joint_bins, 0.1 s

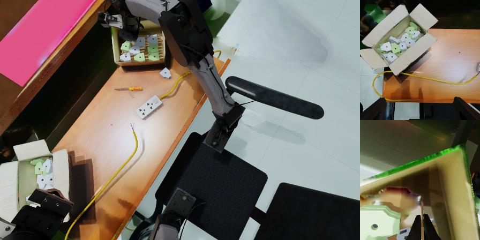R joints -14 136 114 -49 -3 -37, 527 -324 31, 33 -3 -94, 35 -92 15, 5. L joints 12 76 99 -84 7 11, 273 241 306, 48 -1 -88, -2 -100 0, 92. Camera 87 -2 698, 11 -17 -98, -86 -52 0

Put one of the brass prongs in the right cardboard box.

128 128 128 128 128 127 5 128 128 128 128 128 128 255
